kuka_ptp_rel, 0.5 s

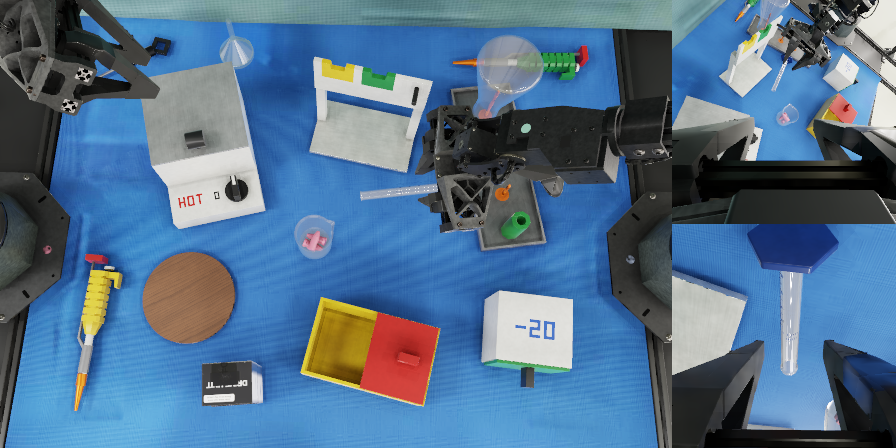R joints -14 3 39 -3 31 159, 95 -117 58, 11 29 -95, -98 -12 -15, 32. L joints 40 -38 33 -34 59 13, 106 187 319, 2 -75 -67, -82 -39 41, 51. Camera -180 4 819, 27 0 -96, 3 -100 1

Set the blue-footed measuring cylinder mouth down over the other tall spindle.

R: PTP_REL {A1 0.24, A2 0.60, A3 -0.05, A4 -1.02, A5 -0.48, A6 1.80}
R: GRIP(31.0)
L: GRIP(52.2)
